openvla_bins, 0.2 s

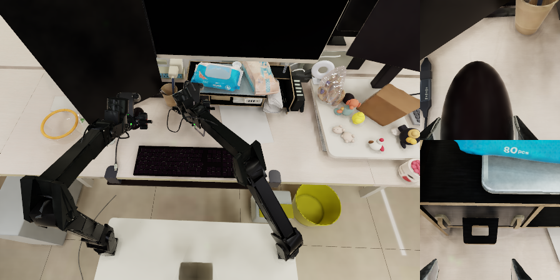R -62 -149 1017, 5 -33 94, 100 4 -4, 57. L -289 -84 914, 2 -24 97, 100 4 -1, 58. Camera 980, 0 -50 -86

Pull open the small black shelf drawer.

127 125 136 130 128 127 146 128 128 128 128 128 128 101
